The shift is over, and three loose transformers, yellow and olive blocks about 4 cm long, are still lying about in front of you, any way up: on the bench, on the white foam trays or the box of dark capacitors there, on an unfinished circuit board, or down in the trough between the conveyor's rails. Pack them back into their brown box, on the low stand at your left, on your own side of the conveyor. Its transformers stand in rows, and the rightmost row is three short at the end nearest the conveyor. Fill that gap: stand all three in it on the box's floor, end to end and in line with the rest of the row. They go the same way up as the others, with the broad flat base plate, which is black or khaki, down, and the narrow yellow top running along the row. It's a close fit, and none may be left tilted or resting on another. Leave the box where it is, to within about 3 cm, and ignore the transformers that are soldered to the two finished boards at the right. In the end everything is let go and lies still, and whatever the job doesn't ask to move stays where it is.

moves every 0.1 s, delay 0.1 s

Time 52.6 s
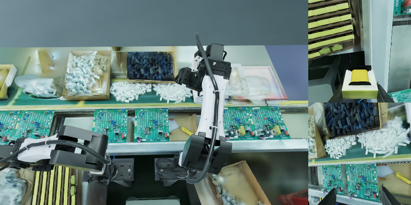C561 R528654364461580546589546494059 L391702290485598513503487599043

R507497502502499495500 L504564471490483497490
R506497502501499496500 L508571485494489495490
R506497502501499496500 L509573494496493495490
R505497502501500497500 L509568499498495494490
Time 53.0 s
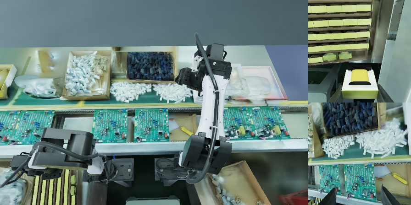C561 R528654364463581546590544496059 L389723284480598506488491599043

R503500501 L511562501498496494490
R502501500 L510551502498498495490
L510543502498499495490
L509530501498499495490
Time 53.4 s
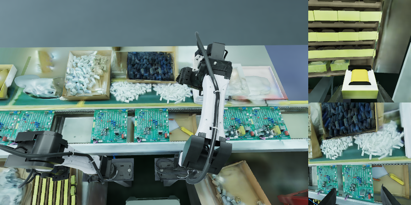C561 R529653364465581547591541496059 L389742285481598506485491598043

L508522501498499496490
L505513500498499497490
L505509499498499498490
L505506498
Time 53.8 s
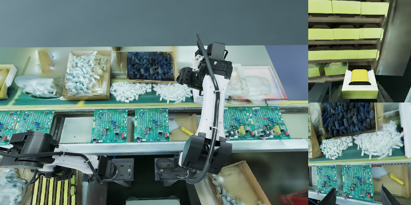C561 R530653364465581547591541496059 L390747286482598507484491598043

L504506498498500498490
L506506498498500497490
L506506498498500497490
L504504498498500498490
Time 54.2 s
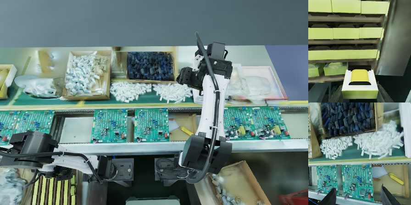C561 R530653364465581547591541496059 L390748286483598507484490598043

L502502498
L500501498
L500501498
hold
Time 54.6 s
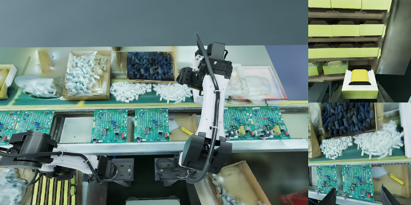C561 R530653364465581547591541496059 L391749286484599506484491598043

hold
hold
hold
hold
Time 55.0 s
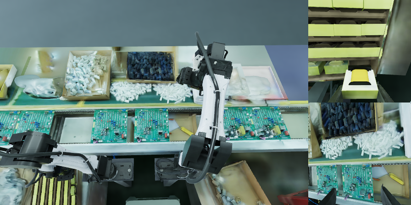C561 R530653364465581547591541496059 L391749286485599506484492598043

L498501502
L498503504501501501490
L498506505
L496508505502501502490
L501507504502500500490
L504504503502500498490
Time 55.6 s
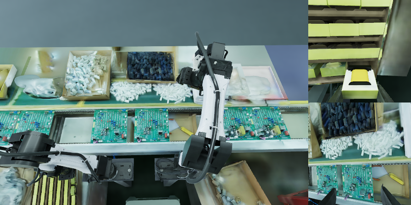C561 R530653364465581547591541496059 L392751287484599506485492599043

L504502503
L505502503501501497490
L505506503501501498490
L502509503
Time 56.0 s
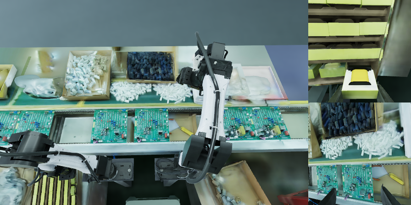C561 R530653364465581547591541496059 L392752287485599506485492599043

L504510502502500499490
L504510501
L504506501
L504504502
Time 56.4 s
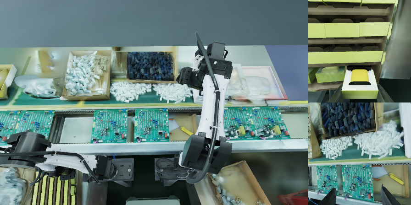C561 R530653364465581547591541496059 L391754287485599505485492599043

L504502502
L504502502
L504501502
L504501502
L504501502
L504501502
L504501501
L504501501
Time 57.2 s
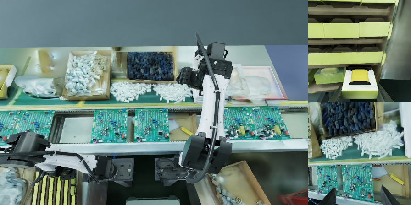C561 R530653364465581547591542496059 L391755287485599506485492599043

L504501501
L504501501
L504500500
L504500500
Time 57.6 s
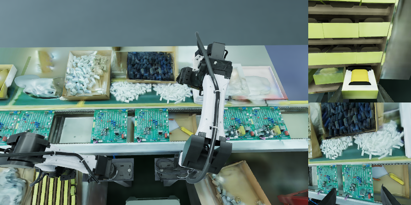C561 R530653364465581547591542496059 L391755287485599507485491598043

L504500500
L503500501
L502500501
L500502500499501497490
L499504500499501494490
L499507497498501490490
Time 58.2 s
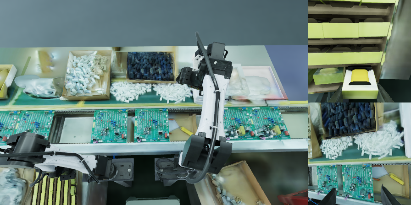C561 R530653364465581547591542496059 L391755287486599507484491598043

L498509495497501488490
L500507490495501491490
L501505486494501495490
L502503485493501497490
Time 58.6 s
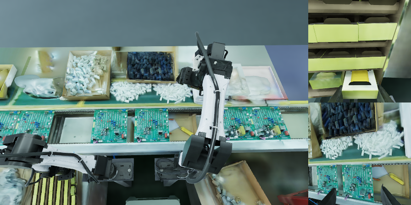C561 R530653364465581547591542496059 L390757287496600507484492598043

L503502484492501498490
L502502487493501498490
L502502490493501498490
L502501494493500498490
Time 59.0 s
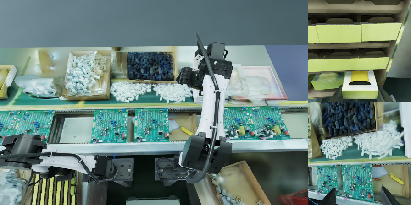C561 R530653364465581547591542496059 L390757286497600507485493599043

L501501497493500499490
L501501498493500499490
L501502499494500499490
L501505498495500499490
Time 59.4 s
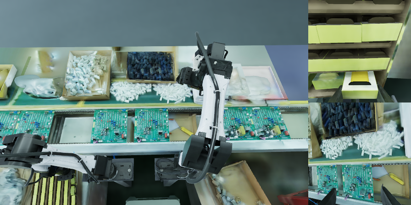C561 R530653364465581547591542496059 L390758287498600504485495599043

L501508497495500499490
L501511496496500499490
L501512496496500499490
L502513496496500499490
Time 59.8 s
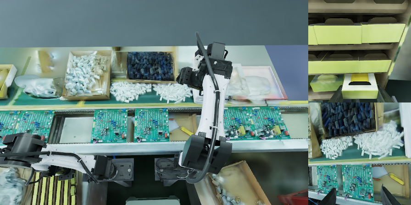C561 R530653364465581547591542496059 L390759287498600504484496599043

L502514496496500498490
L503514496496500498490
L502514496496500498490
L502514496496500498514
L502514496496500498506
L502514496496500498500
L500500500500500500500
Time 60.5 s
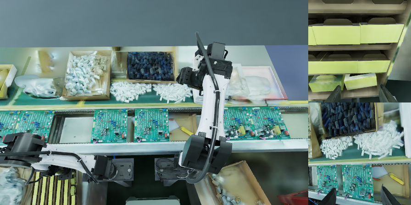C561 R530653364465581547591542496059 L390759287498600503485496599050

L500500500
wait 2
L499498500
L499495499
L497493504505500501473
L495491508510500502473
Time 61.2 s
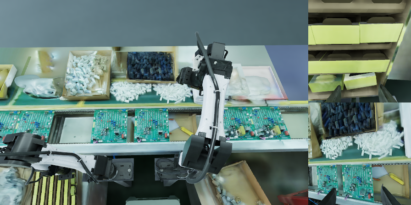C561 R530653364465581547591542496059 L391759287499600504485495599042

L488491514516500505487
L487491519521500506500
L486491522523501506500
L485491523523501507500
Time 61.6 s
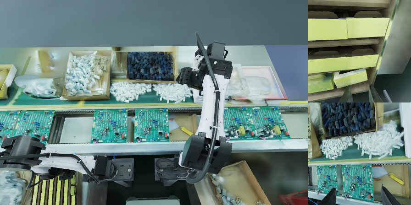C561 R530653364465581547591542496059 L391758291498598521484479596023

L485494519518501507500
L487496513513501505500
L489497506507501504500
L488497503503501504500
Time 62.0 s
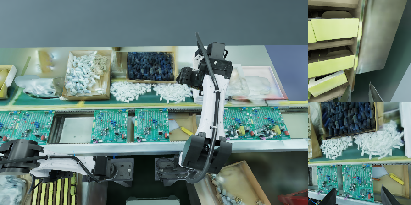C561 R530653364465581547591542496059 L390757296495592539484461591023

L487497500501500505500
L486498499500500505500
L487498499499500504500
L487498499499500504500
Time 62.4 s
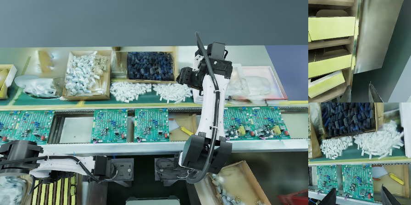C561 R530653364465581547591542496059 L390757297494591541485459590023

L487498498499499504500
L488498498499499504500
L490498498
L493498499
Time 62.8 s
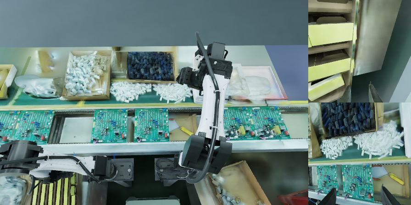C561 R530653364465581547591542496059 L388757297492591541486458590023

L495499499
L497499498
L497499498
L498499498
L498499499
L498499499
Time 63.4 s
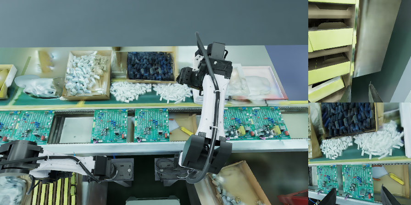C561 R530653364465581547591542496059 L387757297491591541486458590023

L498499499
L498499499
hold
hold
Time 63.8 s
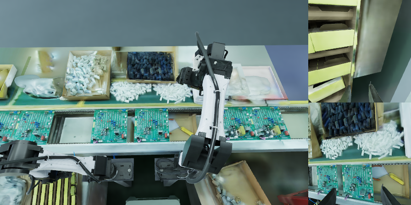C561 R530653364465581547591542496059 L387757297491591540486459590023

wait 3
L501501500
L501502500
L501504499
L501506499499501500500
L502507498
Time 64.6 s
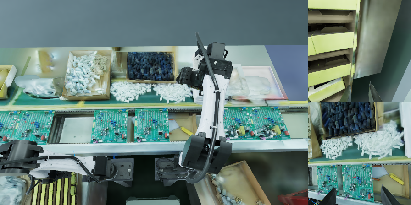C561 R530653364465581547591542496059 L386756296490591540486459590023

L504509498
L507510496
L510510495499501497500
L513511493498501496500
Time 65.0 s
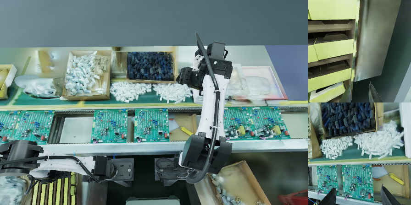C561 R530653364465581547591542496059 L384756296488591539487459590023

L514511492498501496500
L516511491498501495500
L518511491498502494500
L519511491497502494500
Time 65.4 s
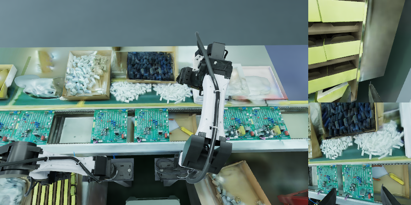C561 R530653364465581547591542496059 L384757294487592538487461591023

L519511491497502494500
L519511491498502494500
L520510491498501493500
L519510492498501493500
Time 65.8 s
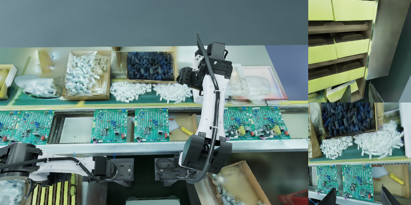C561 R530653364465581547591542496059 L385757291488593535487463592023

L518510494498502494500
L516509496499502495500
L516509497500502495500
L516509499500501495500
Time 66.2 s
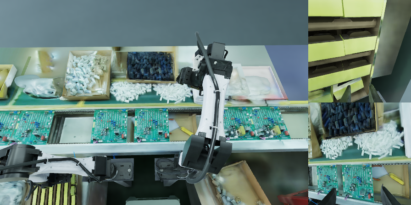C561 R530653364465581547591542496059 L386758289490594534487465593023

L516509499500501495500
L517509500500501494500
L517509500500501494500
L514507500500501495500
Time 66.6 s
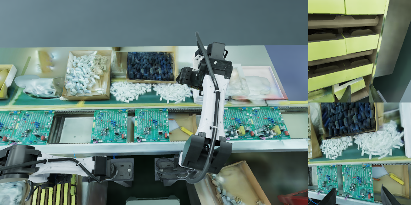C561 R530653364465581547591542496059 L387758289490594534488465593022

L513506500500500496500
L512506500500500496500
L513506500500500495500
L512506500500500496500
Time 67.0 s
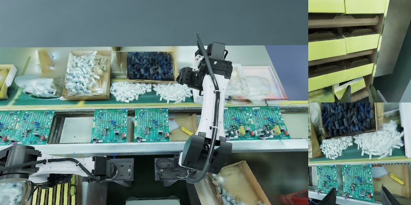C561 R530653364465581547591542496059 L387758289490594534488465593022

L512506500500500496500
L512506501500500496500
L512506501499500496500
L512506501499500496500
L512505500499500496500
L512506500499500496500
L510502500499500496500
L509498500500500497500
L506492499499496496510
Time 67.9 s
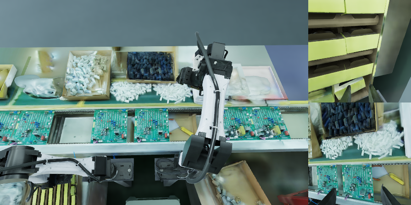C561 R530653364465581547591542496059 L387758289491593535488464593022

L503486499499493496510
L498486496497478492506
L492486494496464489500
L489487493495453486500
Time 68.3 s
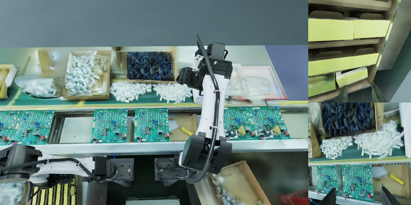C561 R530653364465581547591542496059 L391757289497594533475467591032

L487488493494447484500
L482490494492445486492
L480491495491444489492
L481492498489444491500
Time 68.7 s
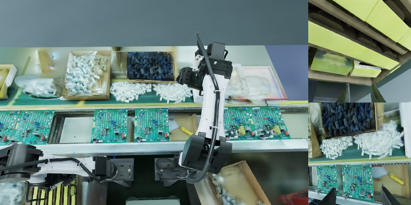C561 R530653364465581547591542496059 L393756287503596527429483569027

L484493499487444492500
L484494500485446493500
L483494500484447495500
L483495500483453498500
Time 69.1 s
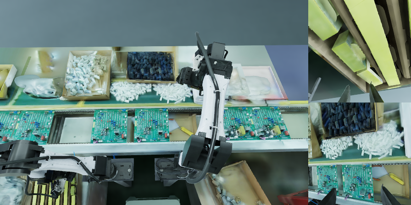C561 R530653364465581547591542496059 L394756288506598517404501526025

L485497500483459500500
L487497500486469501500
L489497499489477502500
L491497499492485502500
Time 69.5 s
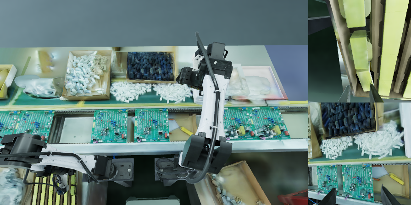C561 R530653364465581547591542496059 L392757289507600504401507490025

L492498500495491502500
L492498501497495502500
L493498502498497502500
L493498502499498502500
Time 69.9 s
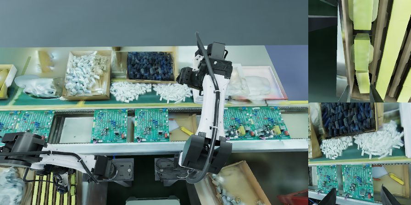C561 R530653364465581547591542496059 L391757289507600500402506481025

L494498502
L495498502
L496498502
L497498501
